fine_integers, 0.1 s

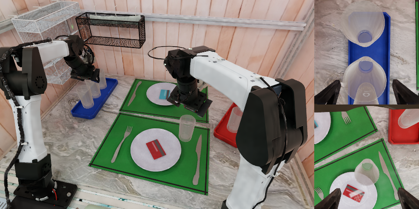R 315 -139 181, 31 -14 -94, -42 -91 0, 91. L 505 372 118, 43 -1 -90, 0 -100 1, 82. Camera -173 -117 627, 73 15 -67, 20 -98 0
31538,-13857,18093,29517,-6533,5161,9122,50457,37234,11809,30589,36,6845,8190

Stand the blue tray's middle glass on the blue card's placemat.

31536,-13860,18093,29520,-6529,5143,9218,50924,37517,10506,30686,138,6907,8231
